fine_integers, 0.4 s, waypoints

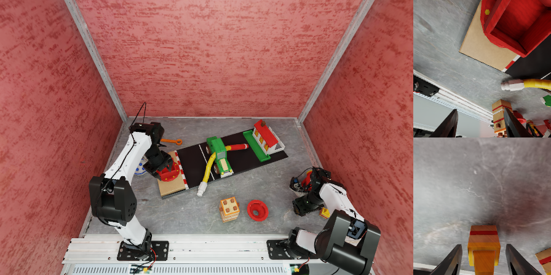R 151 -381 31, 0 -1 -100, 30 -95 1, 51. L 262 230 163, -16 -19 -97, 77 -64 0, 53. Camera -119 58 886, 63 -1 -78, -1 -100 1
15141,-38090,3091,30967,4725,-82,5094,26187,23012,16307,27318,12796,-3534,5290

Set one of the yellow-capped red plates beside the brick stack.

15335,-38092,2552,31057,4608,-137,5132,26177,23016,16328,27319,12792,-3531,5216
